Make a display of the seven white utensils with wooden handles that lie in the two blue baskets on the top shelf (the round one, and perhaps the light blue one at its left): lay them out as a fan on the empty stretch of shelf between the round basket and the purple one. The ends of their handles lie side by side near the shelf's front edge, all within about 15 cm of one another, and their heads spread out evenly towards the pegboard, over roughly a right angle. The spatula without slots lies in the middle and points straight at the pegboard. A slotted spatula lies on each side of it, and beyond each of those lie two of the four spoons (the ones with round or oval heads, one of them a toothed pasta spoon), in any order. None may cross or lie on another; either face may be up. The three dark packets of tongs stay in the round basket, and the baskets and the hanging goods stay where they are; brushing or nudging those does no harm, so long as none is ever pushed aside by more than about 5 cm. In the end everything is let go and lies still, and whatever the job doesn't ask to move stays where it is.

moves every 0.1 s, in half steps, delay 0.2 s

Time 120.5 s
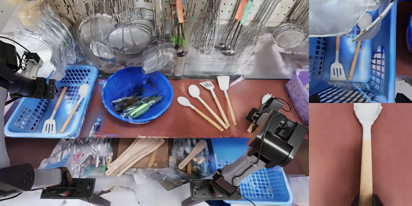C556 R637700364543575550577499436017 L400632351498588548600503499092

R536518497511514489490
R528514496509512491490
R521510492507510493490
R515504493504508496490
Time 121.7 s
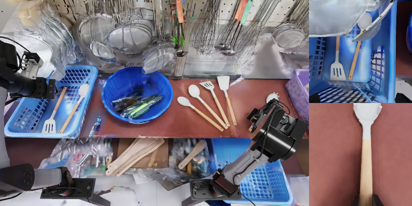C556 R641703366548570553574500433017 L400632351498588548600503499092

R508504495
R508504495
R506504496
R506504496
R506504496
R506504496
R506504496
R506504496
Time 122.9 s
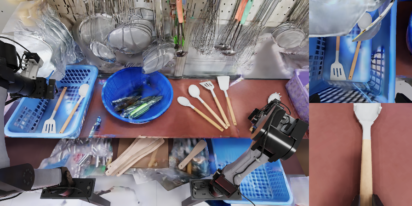C556 R643702366550568554573500432017 L400632351498588548600503499092

R500506498
R500506498
R500506496
R498506496
R502508496
R505510494496502500490
R505510494
R503508494
R503506494496500502521
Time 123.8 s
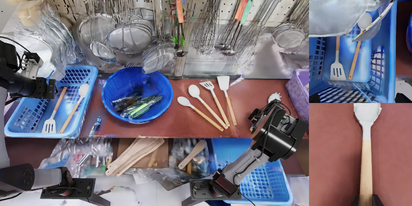C556 R643702366550568554573501431017 L400632351498588548600503499092

R503506494496500502521
R502506494496500502517
hold
R496494502
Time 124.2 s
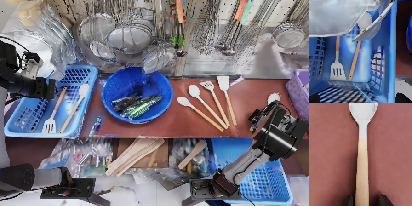C556 R644704365550568553572501431036 L400632351498588548600503499092

R496494502
R498480502
R500466504
R500430504 L492514495498500500500
R502390506 L483528489496500500500
R481372510505484492500 L472556478492498501488
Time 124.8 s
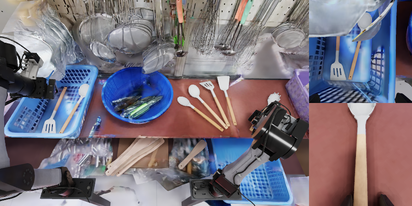C556 R644705364549570552572500430036 L400632351498588548600503499092

R459372513509472487500 L462568471494500502488
R427402512507458487500 L457574469496502504485
R407432512505448488500 L456574474498504504491
R387452511503442490500 L454574482498506504487
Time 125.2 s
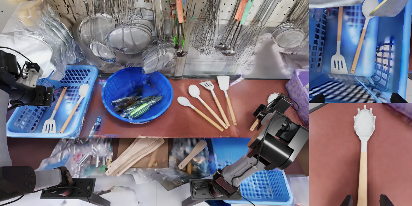C556 R643688365551566556575499434036 L396642346497591540600502503079

R377454516503438488500 L453576484498506504491
R375446520507436485500 L449578490497508506485
R377442518509436483500 L447578492495508506489
R375444516509436483505 L448578508498508506484
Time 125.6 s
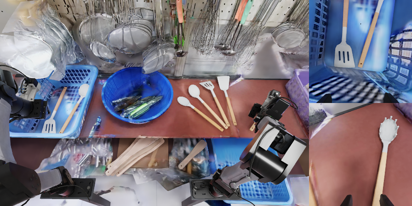C556 R630682366540562568588496452036 L388657341496594534600503505062

R373448512509436485505 L447584520498508506489
R370452511509436485500 L456588546502508504488
R370454507509436485500 L461586563508508503493
R370456503509438485500 L471574585518506505500
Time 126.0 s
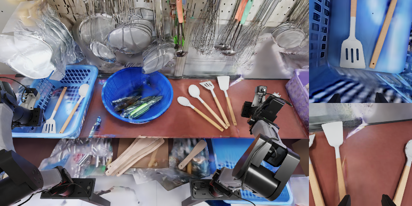C556 R615674368525556579597489478041 L380670340494595530600505504042

R369456499511438485500 L480566596526506504500
R369458497511438485500 L488554599530504502500
R371460492511438485500 L496544599532504499500
R371462490511438485500 L498538596534502497500
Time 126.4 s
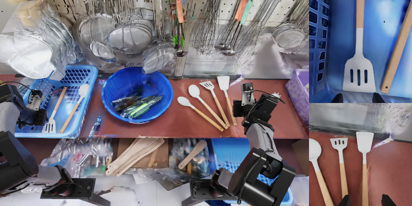C556 R598668369506550586598482503041 L375682349493594534600507502037

R370462486511438485500 L500534594534502495500
R372462484511438485500 L498532593534500493500
R374462482511438485500 L499530590534500493500
R376458480513438485505 L501518566528500494500
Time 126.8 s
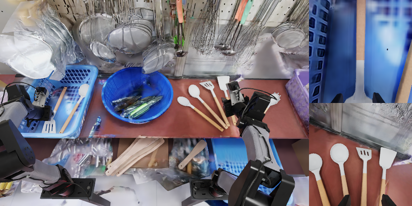C556 R582663370486546588592473528041 L374689362494589546600507501037

R376450480515438487505 L505508542520500494500
R378438480519438486500 L506500524512502495500
R378430480521440486500 L507502515508502495500
R380430476523440486500 L509508509504502496500
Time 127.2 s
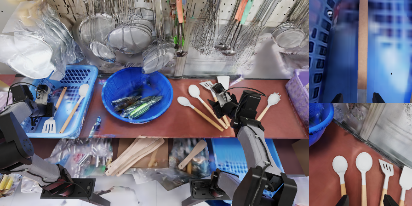C556 R566662368466546582579467551045 L373692370494583555600506502037

R381432472523440486500 L509508507504502496500
R383436469521440486500 L509508507503502494500
R385436469521440486500 L508510505502502494500
R385442467519440488500 L510510505
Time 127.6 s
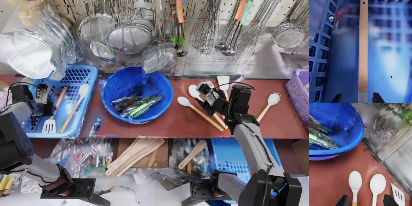C556 R549656367448543574560457567045 L373691371494582557600506502037

R387454467517440489500 L508510503
R387458463515442489500 L508510505
R389458463515442489500 L508510503
R397456462515444489500 L508510505
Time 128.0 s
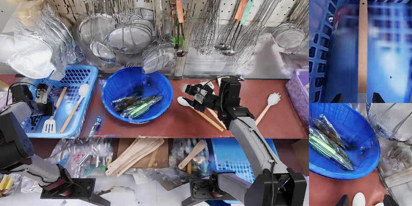C556 R535650365434541563540448575045 L373691371494582557600506502037

R405458464515448491500 L508510505
R435470465509462493500 L508510505
R461478469506474498500 L508510505
R482482473502484500500 L508510503
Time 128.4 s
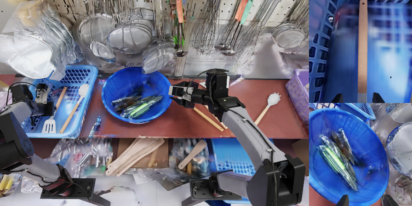C556 R518646363422542547515440578045 L373691371494582557600506502037

R486480477500488502500 L506508503
R486478479500488502500 L506504503
R486478479500488504500 L504504504
R484478479500488504500 L504504504
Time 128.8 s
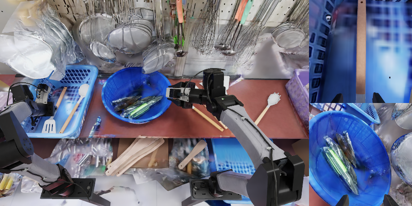C556 R516646362421543544510438578045 L374692371496582556600504502037

R484478479500488504500 L504504502
R486478481500490504500 L504504502
R486478481500490504500 L504504502
R486478481500490504500 L504504502
R486478481500490504500 L504504502
R486478481500488504500 L504504502
R486480481500490504500 L504504500
R487482483500490502500 L504504500
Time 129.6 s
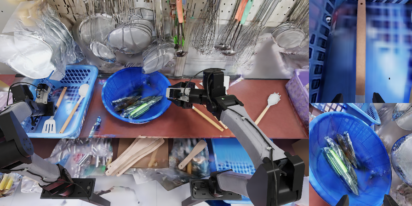C556 R516646362421543544510439578045 L374692371496582557600504502037

R489484485500492502500 L502504498
R489482485500492502500
R489484485500492502500
R489484485500492502500
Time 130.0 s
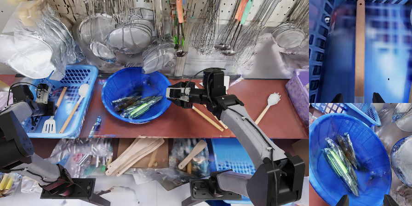C556 R516645361420542543509439578045 L374692372496582557600503502037

R489484485500492502500
R489484485500492502500
R489484485500492502500
R489484485500492504500
R489484485500492504500
R491486487500494502500
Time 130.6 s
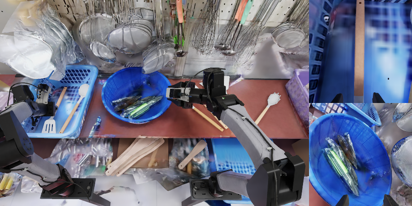C556 R516645361420543542509439578045 L374692371497582557600503502037

R491486489
R491488489
R493488491
R493490491
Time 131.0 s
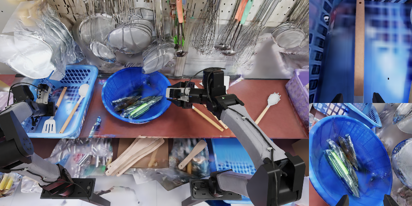C556 R515645361419542542508439579045 L374692371497582557600503502037

R495490490
R495490492
R495490492
R495490490
R493490491
R493490491
R495490492
R495490492
R495490492
R495490492 L500514506
R495490492 L499526512
R495490492 L500542520502502502500
R495492492 L498546526
R496494494 L498534530
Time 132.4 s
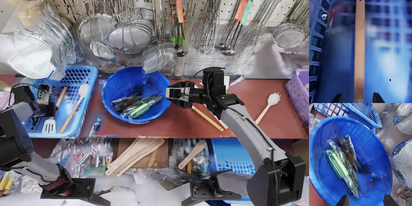C556 R515644360419542541508439579045 L374695372497583556600503501037

R498496494 L497522532506502503500
R498496496 L496506528506500503500
R498494496 L496500522504500504500
R498494496 L497500514502498502463
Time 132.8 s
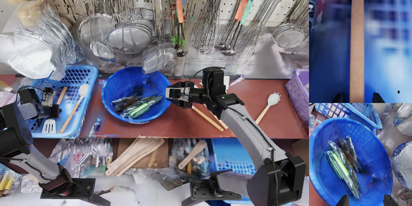C556 R515644360419542540508439579045 L374702374498583556600502500037

R498494496 L499500508500498502463
R498496496 L497500506500498502486
R498496496 L497500506498498502488
R500496496 L497500506498498502488
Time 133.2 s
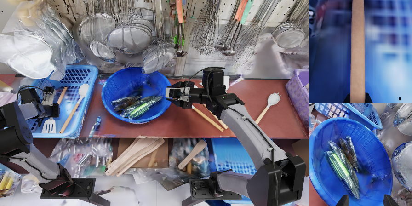C556 R515644360419542540507439579045 L374702376498581558600503499014

R500496498 L497500506500498502488
R500496498 L498484506
R500496498 L498468504500500504490
R500496498 L502454506507510515490
R500496498 L504440506512518527490
R500496498 L507424507519526537490
R500496498 L507418507524530542490
R500496498 L503416512530532546490
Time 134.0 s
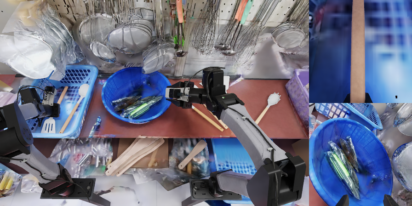C556 R515644360419542540507439579045 L376700376498580559600506495014

R500496498 L501416516532534548490
R500496498 L506416520536534547490
R500496498 L510416523538536547490
R500496498 L516414523542538545490
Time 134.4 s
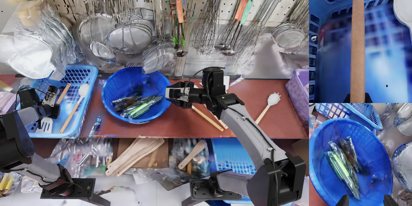C556 R514644360419542540507439579045 L377694375495574567596523482014

L522412522542540543490
L528408518545542540490
L531404516547542540490
L543402511549542538490
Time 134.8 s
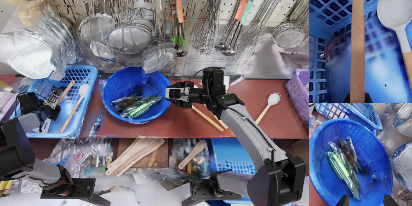C556 R514644360419542540507439579045 L380689375496565576586541470014

L551398506549542536490
L562394501549542534490
L574390496547544532490
L584392493541542531490
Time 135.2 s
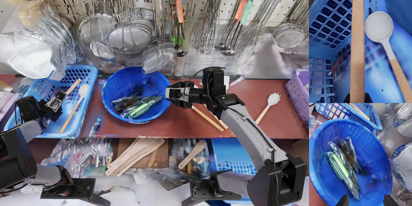C556 R514643359418542540507439579045 L385683374502553584575555463014

L588396491536540527490
L591406489526534524490
L593420482518530519490
L593434480507526515490
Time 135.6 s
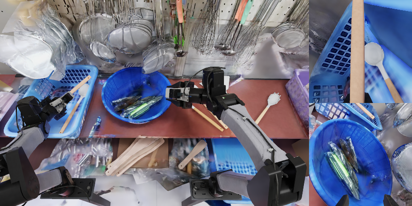C556 R514643359418542540507439579045 L399669373516537591558571460014

L585438483501522514490
L579434490497518516490
L576424494497514516490
L584422495495514516490
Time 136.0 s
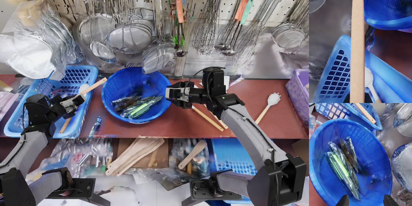C556 R514643359418542540507439579045 L416663369531537587546574452014

L590426493493516517490
L598438494489522517490
L600452500487526517490
L603474506483528517490
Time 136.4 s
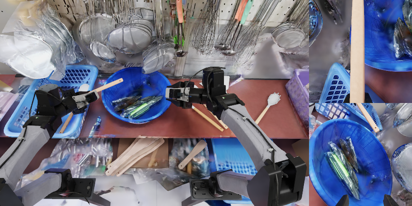C556 R514643359418542540507439579045 L431656369540543581535574443014

L605486507481532518490
L605484507483534517490
L607480507483536517490
L599480504487534517490
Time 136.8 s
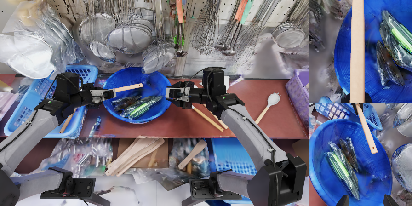C556 R514643359418542540507439579045 L451653369552554566518569430014

L590480499487532515490
L554482494493522511490
L523478492498512504490
L503476490502506502490
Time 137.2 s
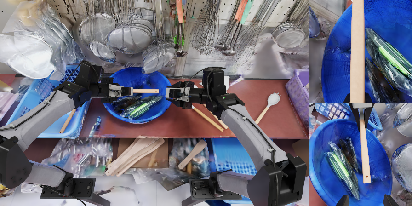C556 R514643359418542540507439579045 L469654371558564550499562421014

L502472496
L504470498506504498490
L504468498506504498490
L504468500506504498490
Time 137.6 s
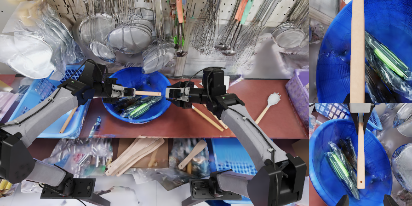C556 R514643359418542540507439579045 L471656370558568545494559419014

L504468500506502498490
L504468500506502498490
L504468500506502498490
L504468500506502498490
L504468500506502498490
L504468500506502498490
L504468500506502498490
L504468502506502498490
L504468502506502498490
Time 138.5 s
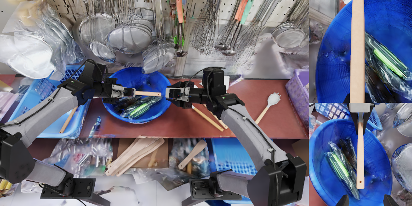C556 R514643359418542540507439579045 L471656370558568545493559419014

L504470502508502497490
L504472502506502498490
L504472500506502498490
L504472502506502498490
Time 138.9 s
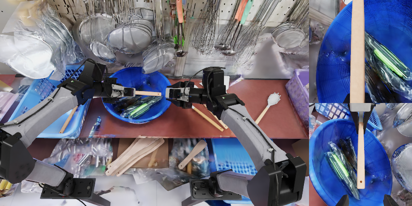C556 R514643359418542540507439579045 L471656370558568545493559419014

L504472502506502498490
L504472500506502498490
L504472500506502498490
L504472502506502498490
L504472502506502498490
L504472502506502498490
L504472502506502498490
R490508505 L504472500506502498490
R479516510500498502500 L504476500506502498490
R458530522498498504500 L502482498
R443544537497500506500 L502486498
R430564548491502507500 L502486498
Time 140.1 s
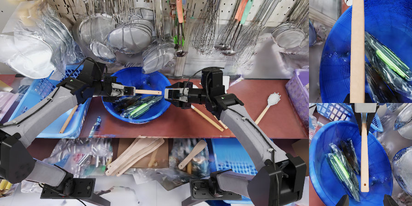C556 R513643359418542539506438579045 L471654370559567545494560420014

R428572556490504505500 L502486498
R442562551494508504500 L502486498
R454548546496510502500 L502486498
R463534541500512502500 L500488498
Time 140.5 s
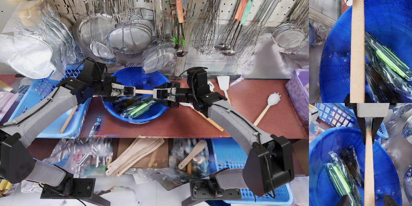C556 R501650363414540533503441581045 L471654370559567545494560420014

R465532541500510502500 L500490498
R479526536500510502500 L500492496
R490516531500510500500 L500492498
R498506526502510502500 L500492498
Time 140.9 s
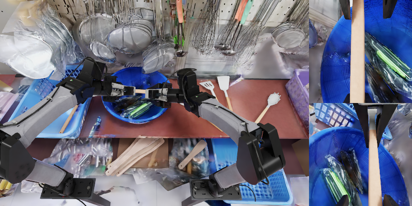C556 R494655365414540532503442581045 L472653371559567545493560420014

R498506524502510502500 L500492498
R498506522502508502500 L500492498
R498508522500508500500 L500492498
R500510520500508500500 L500492498
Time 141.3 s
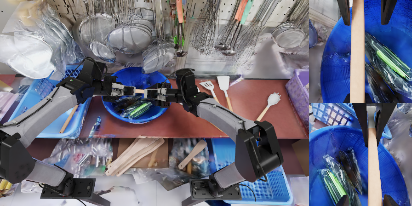C556 R493655366414540533504442581045 L472653371559567545493560420014

R498510520500508500500 L500492498
R498510520500508500500 L500492498
R498510520500508500500 L500492498
R498510520500508500500 L500494498
R500510520500508500500
R499510516500506500500
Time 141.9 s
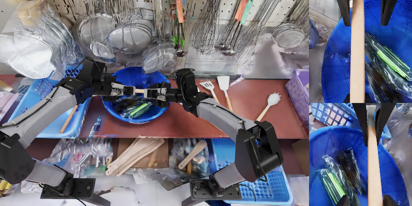C556 R493655367414539534505441581045 L472652370559566546493561421014

R499508514
R499508514
R499510514
R499510514
R499510514
R499510514
R499510514
R499508512
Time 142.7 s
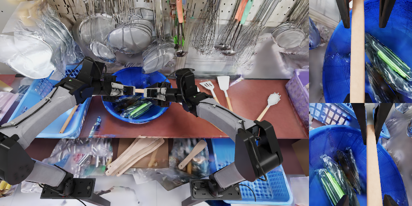C556 R493655367415539535506441580045 L472652370560566546493561421014

R501502508
hold
hold
hold
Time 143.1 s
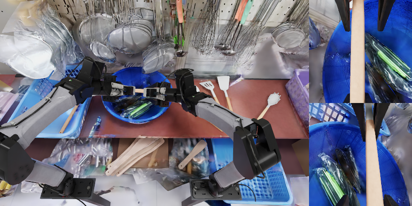C556 R493657369415540536507441581045 L472652370560566546493561421014

R500490500500502500491
R502484500500500500491
R502476500500500500489
R504474496500500500494
R505484492496500498467
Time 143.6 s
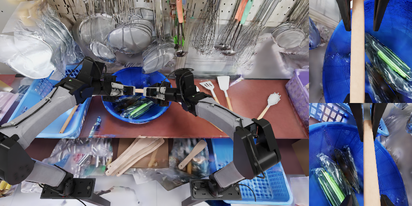C556 R493656369416539537507441580037 L472652370560566546493561421014

R505494490496500498469
R505492492498500498484
R505492492498500498484
R505492492498500498484
